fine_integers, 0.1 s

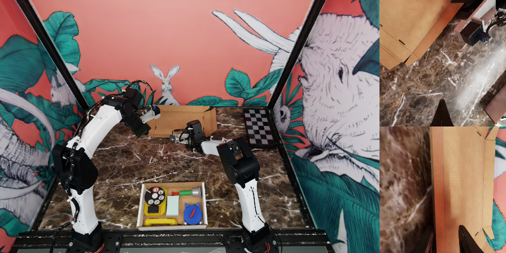R 503 -52 31, 70 32 -64, 69 -4 72, 30. L 414 132 173, 21 -27 -94, -79 -62 0, 0. Camera -126 -58 870, 64 -1 -77, -1 -100 0
50340,-5165,3101,17338,19089,11024,3032,41398,13193,17348,26594,-12892,4640,0

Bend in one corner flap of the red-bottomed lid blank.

50728,-5175,2372,17393,19363,10683,3032,41387,13197,17347,26595,-12892,4632,0
